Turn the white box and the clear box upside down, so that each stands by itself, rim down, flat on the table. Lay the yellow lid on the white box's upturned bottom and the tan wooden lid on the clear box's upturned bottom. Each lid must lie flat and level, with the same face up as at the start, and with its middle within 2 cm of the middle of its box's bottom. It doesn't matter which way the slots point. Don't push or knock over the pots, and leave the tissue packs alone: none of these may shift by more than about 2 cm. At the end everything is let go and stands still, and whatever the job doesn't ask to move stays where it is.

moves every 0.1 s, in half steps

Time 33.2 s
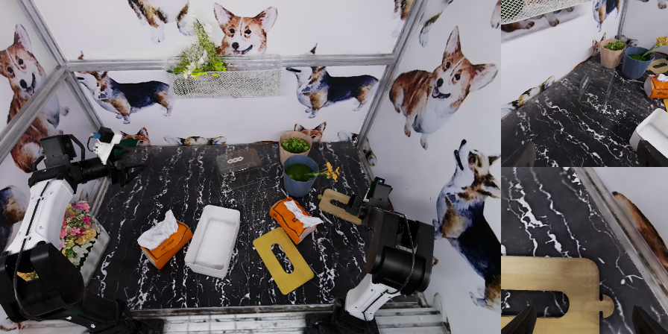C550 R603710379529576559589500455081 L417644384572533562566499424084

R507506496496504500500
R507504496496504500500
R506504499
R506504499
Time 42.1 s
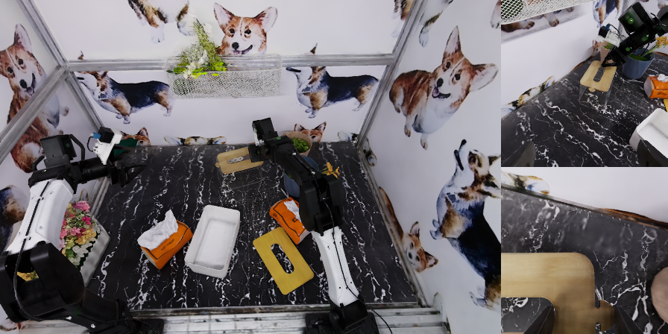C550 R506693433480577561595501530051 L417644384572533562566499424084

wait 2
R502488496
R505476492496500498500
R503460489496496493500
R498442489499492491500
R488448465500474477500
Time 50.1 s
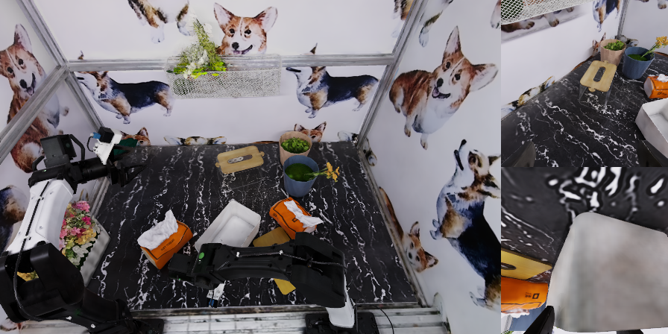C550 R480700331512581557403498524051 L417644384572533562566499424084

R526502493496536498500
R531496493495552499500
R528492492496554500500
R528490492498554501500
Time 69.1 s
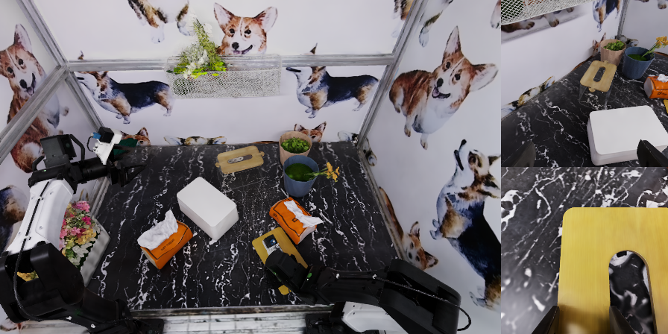C550 R515719332469577556588500548042 L417644384572533562566499424084

R500466500497500495490
R490448504
R478432514499498498490
R469424519
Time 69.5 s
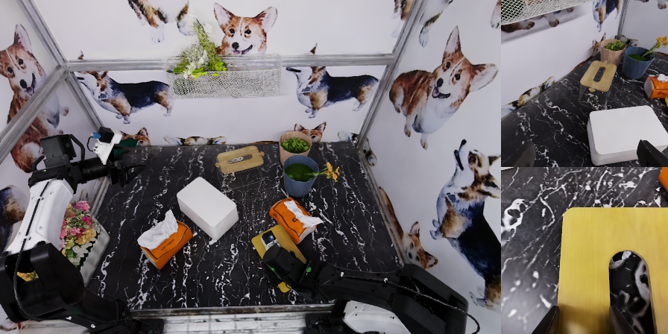C550 R514713333471579554587498548042 L417644384572533562566499424084

R468428520499496503490
R468430517
R467430518500494500490
R465428519
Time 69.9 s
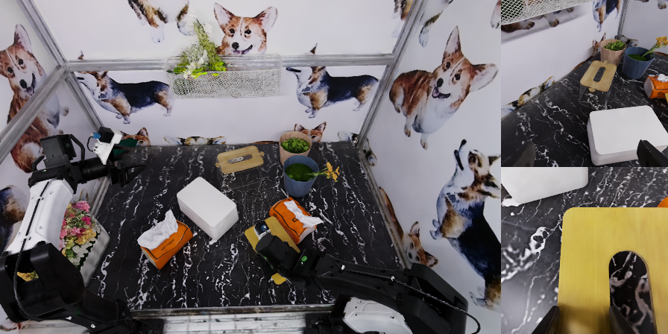C550 R509703336470579554586499550042 L417644384572533562566499424084

R449414529499492498490
R438402536497490499490
R415400549497486499490
R405408560498484501490
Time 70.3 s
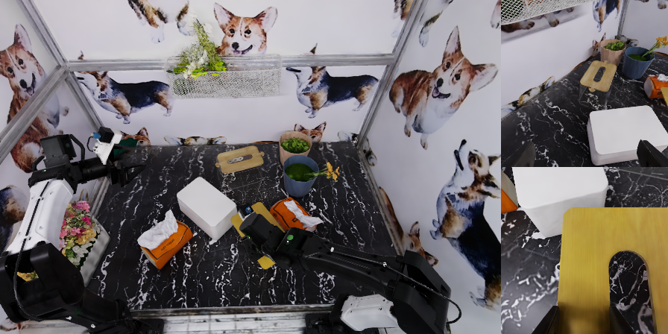C550 R496690343467579551584500554042 L417644384572533562566499424084

R395438566499482498490
R390458569498480497490
R383474576499476498490
R379480581501474502490
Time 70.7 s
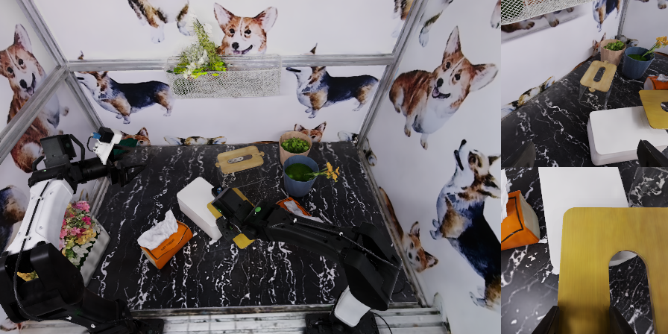C550 R478686355465582546579499562042 L417644384572533562566499424084

R375484583504472507490
R375486583508470509490
R384496575510472513490
R396500571511476514490
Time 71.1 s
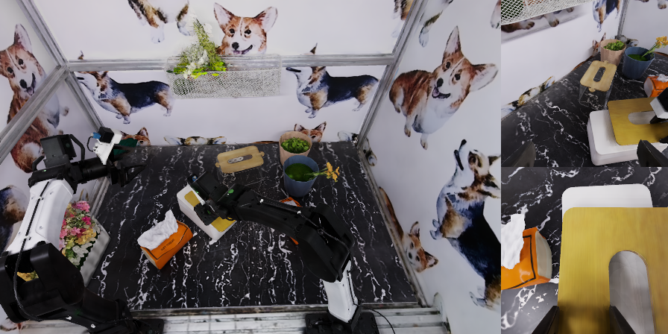C550 R459690367459581542570500571042 L417644384572533562566499424084

R424510551510482513490
R443514542510488513490
R466510525509492511490
R476504519509496511490
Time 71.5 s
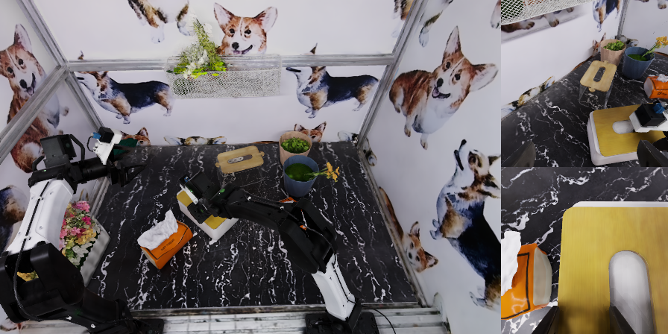C550 R453696372455580541567499575042 L417644384572533562566499424084

R485500514505498509490
R490498511504498507490
R492496510503498505490
R494496509503498505490
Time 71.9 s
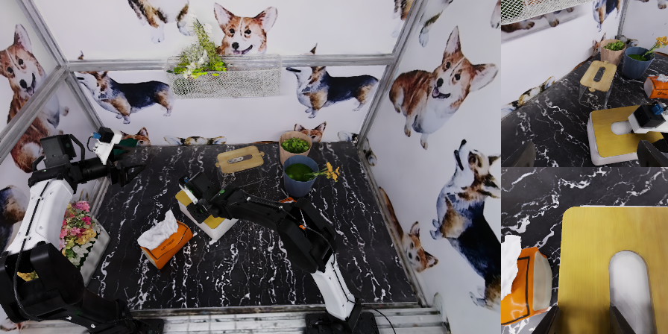C550 R452696372454579541566499575042 L417644384572533562566499424084

R494496509503500505490
R494496509503500505490
R495496508
R497496507
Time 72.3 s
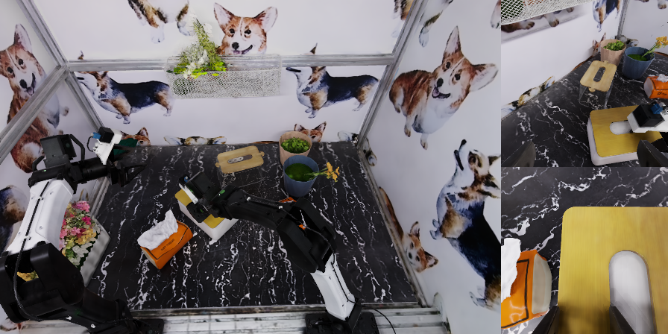C550 R452696373453578542566500575042 L417644384572533562566499424084

R498496504
R498496501
hold
hold
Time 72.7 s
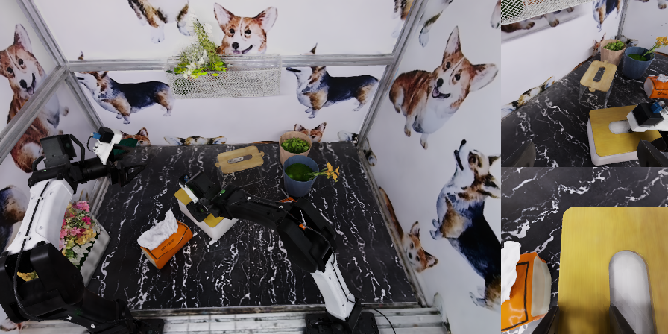C550 R451696373452577542566500575042 L417644384572533562566499424084

hold
R499500498500500500518
R500500500500500500518
R500498500500500500517
hold
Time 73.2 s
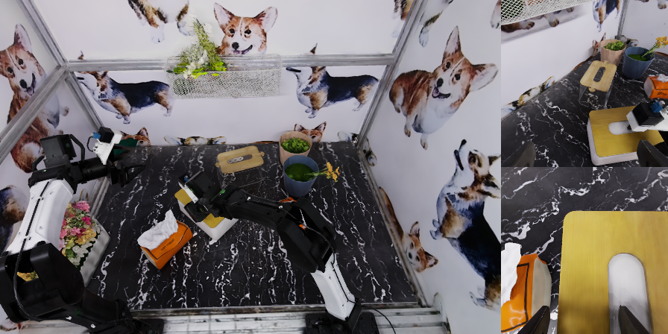C550 R451695373452577543566500575058 L417644384572533562566499424084

hold
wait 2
R504486495498500497500
R507470493495500496500
R509444495
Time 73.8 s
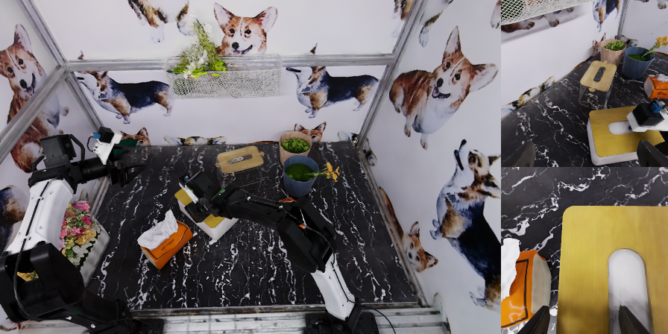C550 R452695373453578541566500575058 L417644384572533562566499424084

R508416498
R537412491501504502500
R571416482501508502500
R617424469500512500500
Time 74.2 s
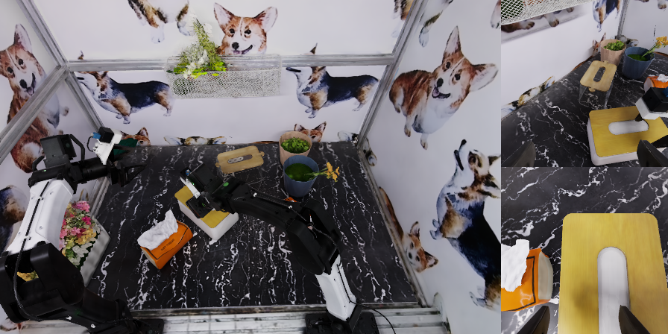C550 R457686372454579542567500574058 L417644384572533562566499424084

R641426463500516500500
R653432458501518502500
R650438458501518502500
R633450461502516503500
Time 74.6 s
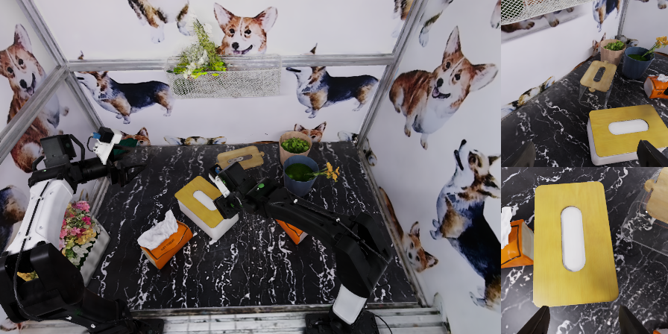C550 R481677366458578546574499568058 L417644384572533562566499424084

R616458464502514503500
R583472471501510502500
R556480477501508502500
R528488485
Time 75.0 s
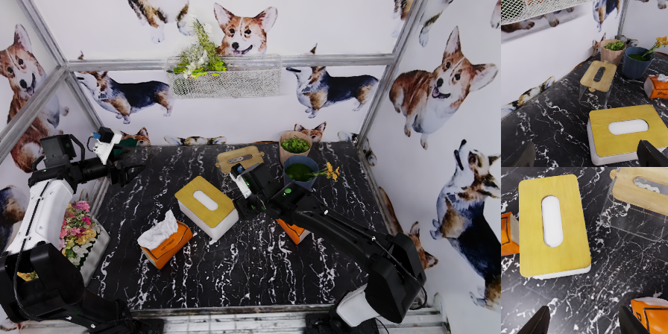C550 R493672363460577550578499563058 L417644384572533562566499424084

R517496490
R512494493
R510492494
R510492494
R510492494
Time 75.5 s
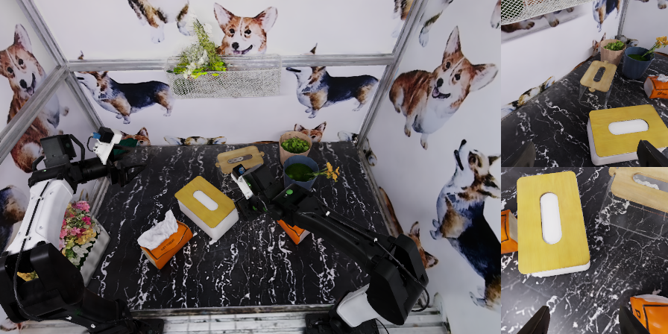C550 R494673362460577550578499563058 L417644384572533562566499424084

R507492493
R504492495
R503496498
R502500499
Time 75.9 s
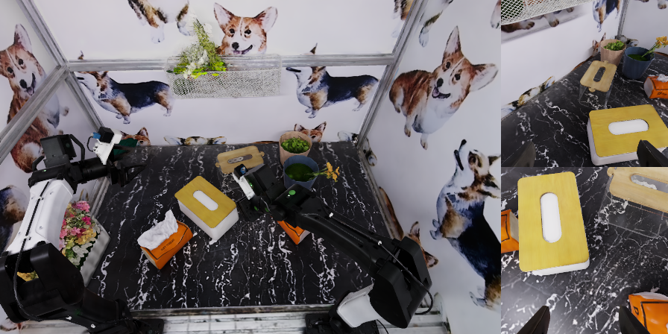C550 R495672361460577550578499563058 L417644384572533562566499424084

hold
hold
hold
hold
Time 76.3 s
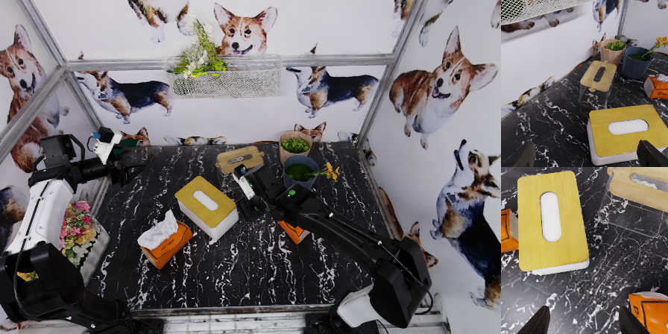C550 R495672361460577550578499563058 L417644384572533562566499424084

hold
hold
hold
hold
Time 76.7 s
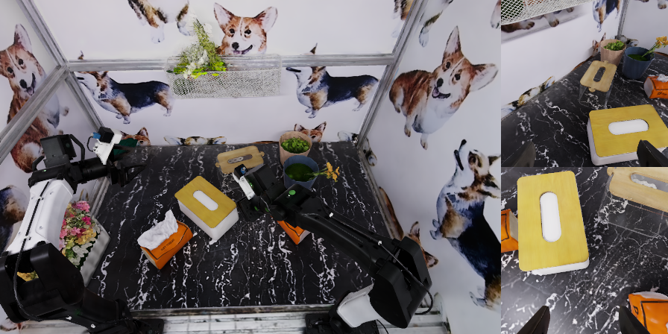C550 R495672361460577550578499563058 L417644384572533562566499424084

hold
hold
hold
hold
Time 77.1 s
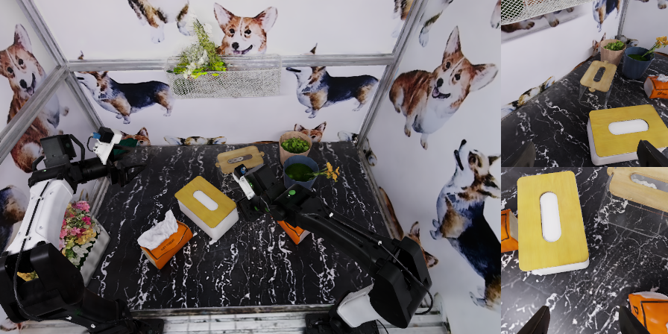C550 R495672361460577550578499563058 L417644384572533562566499424084

done
